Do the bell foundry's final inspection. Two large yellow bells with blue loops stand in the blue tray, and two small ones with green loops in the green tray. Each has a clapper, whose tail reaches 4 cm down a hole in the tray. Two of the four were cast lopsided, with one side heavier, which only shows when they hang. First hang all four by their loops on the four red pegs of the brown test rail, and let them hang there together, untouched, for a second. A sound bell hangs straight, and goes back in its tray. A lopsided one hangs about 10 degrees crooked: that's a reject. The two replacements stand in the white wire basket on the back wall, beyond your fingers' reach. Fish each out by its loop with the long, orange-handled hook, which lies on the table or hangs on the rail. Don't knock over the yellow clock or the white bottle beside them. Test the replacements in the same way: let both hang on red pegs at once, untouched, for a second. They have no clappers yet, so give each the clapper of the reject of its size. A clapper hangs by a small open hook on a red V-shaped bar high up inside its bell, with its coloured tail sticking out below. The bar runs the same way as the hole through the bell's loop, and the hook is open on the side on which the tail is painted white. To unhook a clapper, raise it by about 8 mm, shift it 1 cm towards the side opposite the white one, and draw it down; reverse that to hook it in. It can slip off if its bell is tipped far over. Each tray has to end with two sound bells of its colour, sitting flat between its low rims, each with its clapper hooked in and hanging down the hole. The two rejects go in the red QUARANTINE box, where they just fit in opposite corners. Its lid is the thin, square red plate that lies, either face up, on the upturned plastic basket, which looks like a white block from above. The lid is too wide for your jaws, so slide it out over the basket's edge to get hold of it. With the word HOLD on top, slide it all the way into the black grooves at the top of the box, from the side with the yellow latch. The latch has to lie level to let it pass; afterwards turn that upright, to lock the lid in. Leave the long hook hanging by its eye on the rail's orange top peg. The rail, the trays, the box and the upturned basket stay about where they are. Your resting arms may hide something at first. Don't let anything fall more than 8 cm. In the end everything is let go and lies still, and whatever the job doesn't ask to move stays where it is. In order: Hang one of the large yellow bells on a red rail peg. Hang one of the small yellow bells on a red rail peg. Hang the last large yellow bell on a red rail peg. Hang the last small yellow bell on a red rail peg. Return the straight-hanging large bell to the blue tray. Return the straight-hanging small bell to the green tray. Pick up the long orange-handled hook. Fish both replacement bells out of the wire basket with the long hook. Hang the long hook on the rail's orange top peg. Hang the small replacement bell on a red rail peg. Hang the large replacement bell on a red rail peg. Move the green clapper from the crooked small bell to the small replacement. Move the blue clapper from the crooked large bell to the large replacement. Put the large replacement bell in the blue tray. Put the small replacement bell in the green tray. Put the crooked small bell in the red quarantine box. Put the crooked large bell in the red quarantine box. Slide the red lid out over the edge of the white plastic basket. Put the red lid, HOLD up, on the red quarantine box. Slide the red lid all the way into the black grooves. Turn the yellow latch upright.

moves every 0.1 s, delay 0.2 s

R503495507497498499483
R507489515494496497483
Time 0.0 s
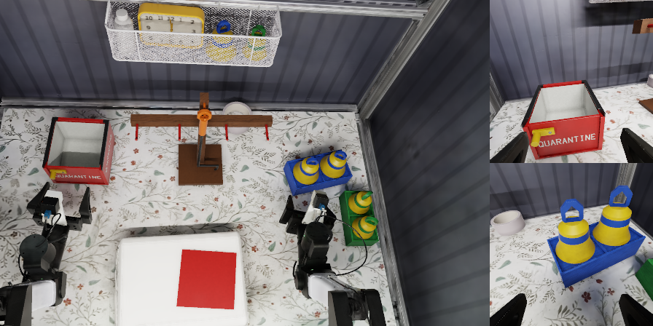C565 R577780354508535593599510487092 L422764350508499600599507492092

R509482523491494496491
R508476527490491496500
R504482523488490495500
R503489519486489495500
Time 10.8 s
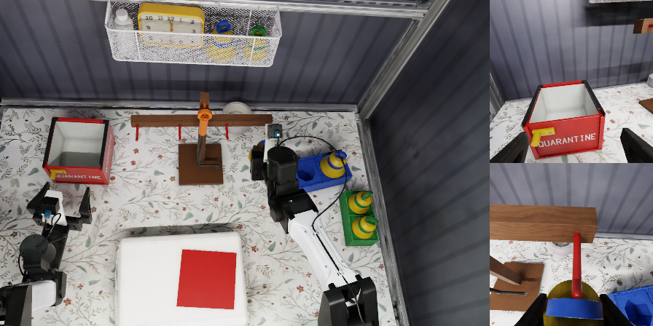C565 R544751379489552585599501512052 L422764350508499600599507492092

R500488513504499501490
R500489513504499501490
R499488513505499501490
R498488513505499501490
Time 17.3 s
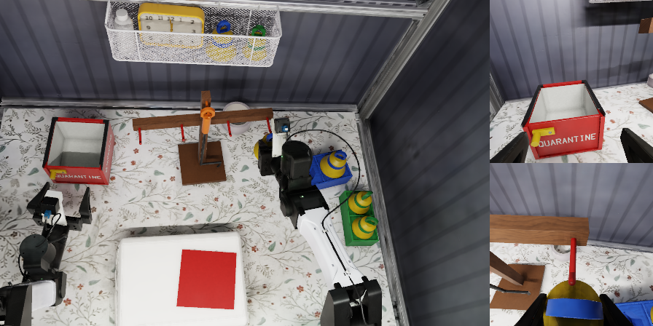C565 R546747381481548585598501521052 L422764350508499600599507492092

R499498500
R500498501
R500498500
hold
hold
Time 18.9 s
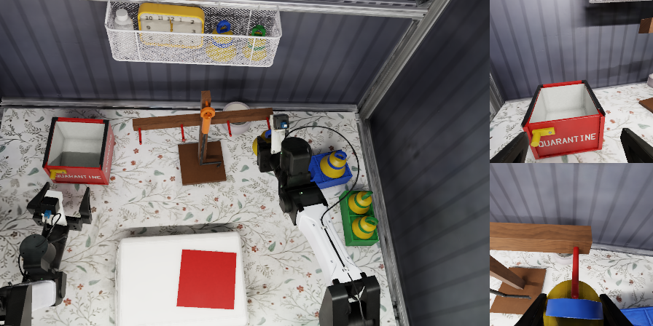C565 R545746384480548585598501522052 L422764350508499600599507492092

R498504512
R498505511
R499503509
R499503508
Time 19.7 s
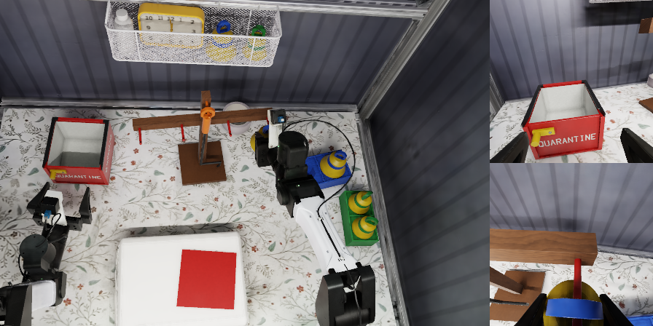C565 R544748388480549585597501522052 L422764350508499600599507492092

R500501507
R500498505
R499497504
R499498504
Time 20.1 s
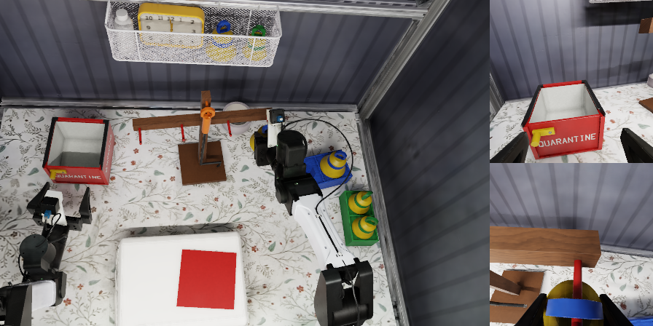C565 R544750389480549585597501522052 L422764350508499600599507492092

R499498504
R499499504
R500500502
hold
hold
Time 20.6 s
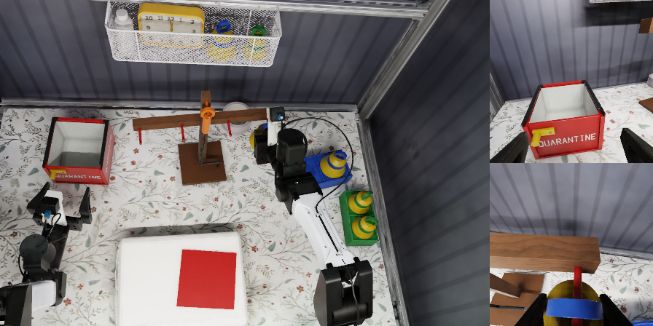C565 R544749390480548585597501523052 L422764350508499600599507492092

hold
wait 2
R500501500500500500522
R500501500500500500522
R500501500500500500520
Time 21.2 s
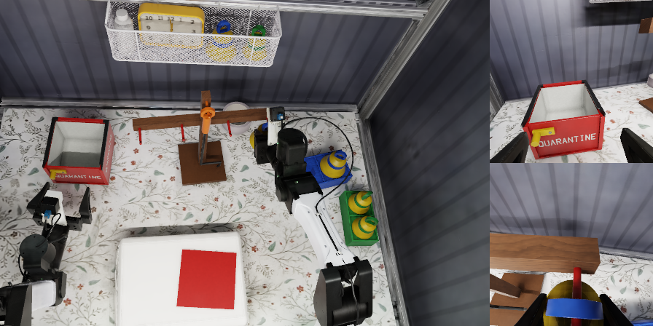C565 R544749390480548585597501523053 L422764350508499600599507492092

R500506498
R500509496497500499500
R500510496497500499500
R501505486496500499500
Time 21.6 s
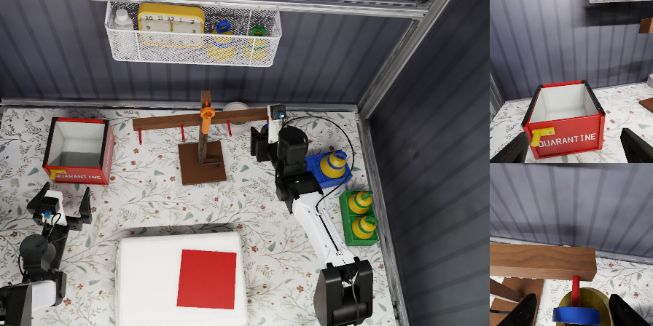C565 R544747391479546587597501523073 L422764350508499600599507492092

R502499475496500499500
R504493463497500499500
R507481455
R505480466
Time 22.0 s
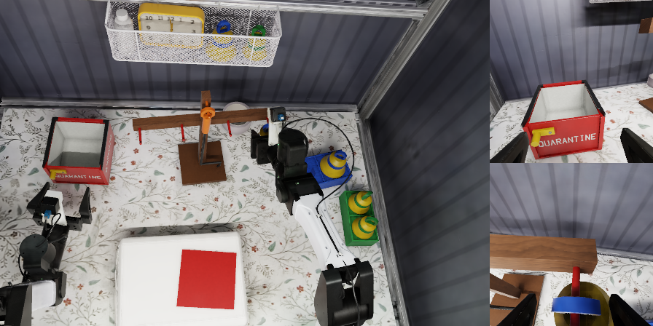C565 R545748387480548585597501523073 L422764350508499600599507492092

R511488467499502500500
R518501466497503499500
R522510464495504499500
R528512466497506499500
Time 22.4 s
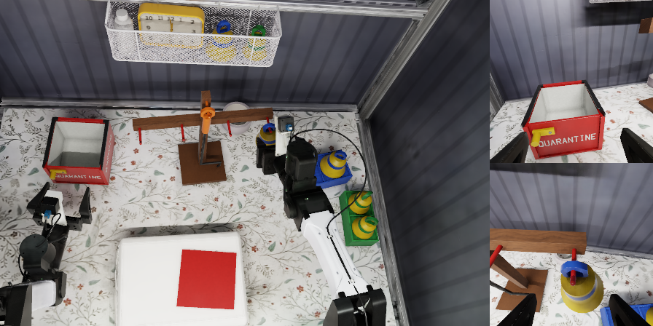C565 R547741377479546586597501523073 L422764350508499600599507492092

R532512469498507499500
R534517469499507499500
R535515471500508499500
R534513472501508500500
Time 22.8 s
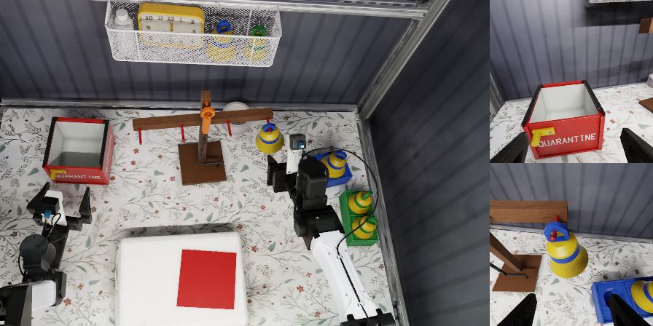C565 R557746367485549586599501516073 L422764350508499600599507492092

R533510473502507500500
R533510474502507500500
R533512473502507499500
R530513473502506499500
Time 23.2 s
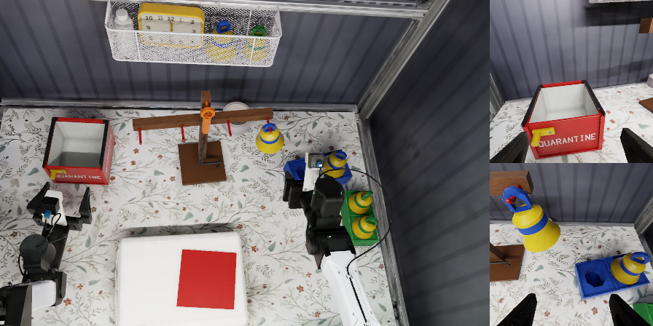C565 R570751359494550586600501507073 L422764350508499600599507492092

R530514473501506499500
R530513473501505500500
R530513474501505500500
R529514473501505500500
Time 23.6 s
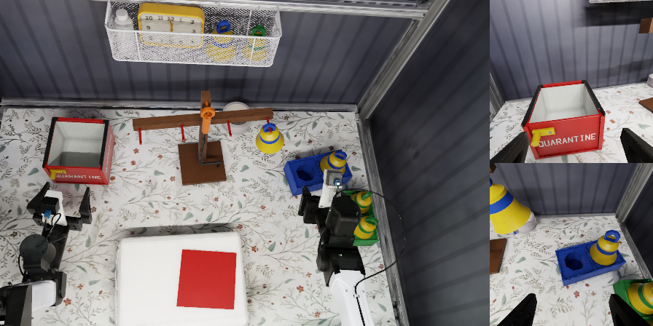C565 R581755351502550587600501498073 L422764350508499600599507492092

R528515473501505500500
R527516474501504500500
R528516474501504499500
R527516474501504499500
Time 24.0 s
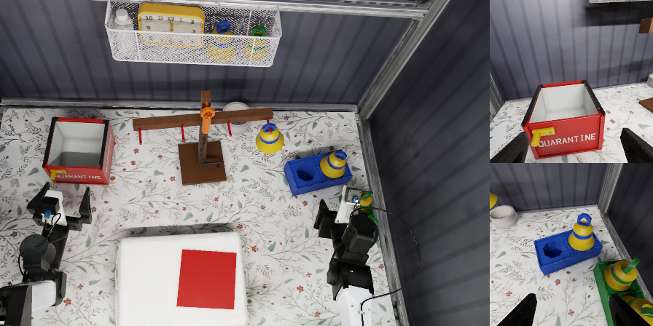C565 R593760342509550586599501489073 L422764350508499600599507492092

R526516474501504499500
R525515475501503499500
R522514478501502500500
R517512481501501500500
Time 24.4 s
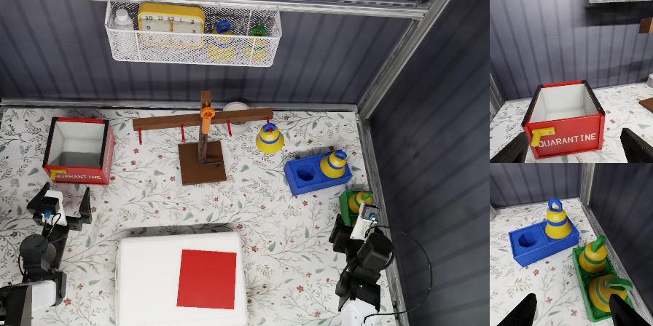C565 R605765334517550585598501480073 L422764350508499600599507492092

R511510485501500500500
R506508489
R504507491501499499500
R503507492
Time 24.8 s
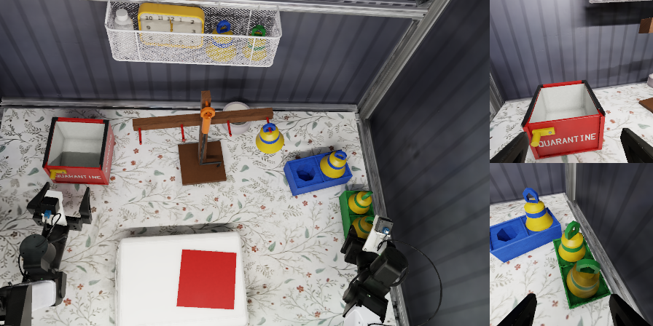C565 R612768329521550584597501476073 L422764350508499600599507492092

R503507492
R503507493500499500500
R502507493
R501509494500500501500
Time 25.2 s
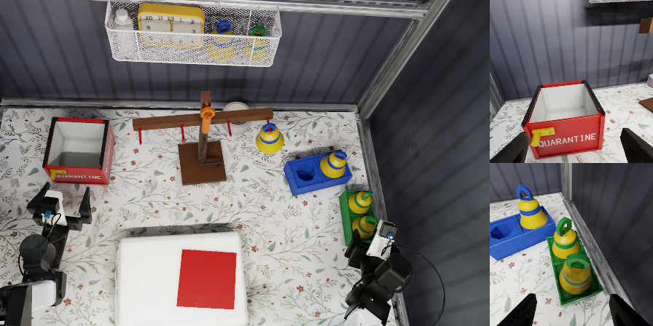C565 R615768327522548585597500475073 L422764350508499600599507492092

R501510493
R499510495
R498508496
R496507497
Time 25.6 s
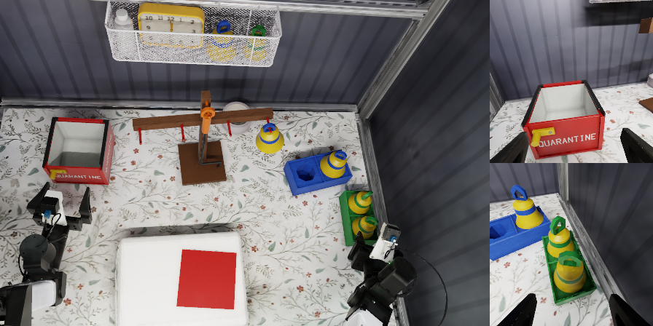C565 R617769325523548585596500474073 L422764350508499600599507492092

R496507497
R496508497
R496508498
R497506498
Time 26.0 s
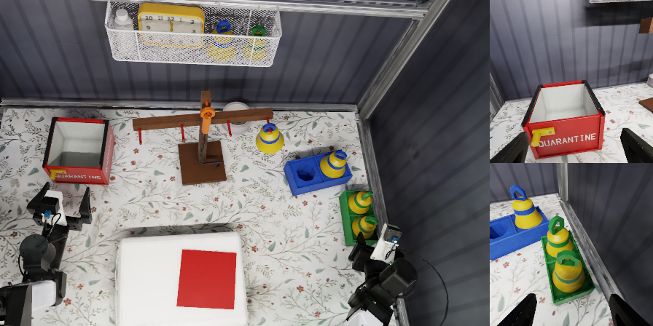C565 R617769325523548585597500474073 L422764350508499600599507492092

R498502499
hold
hold
hold
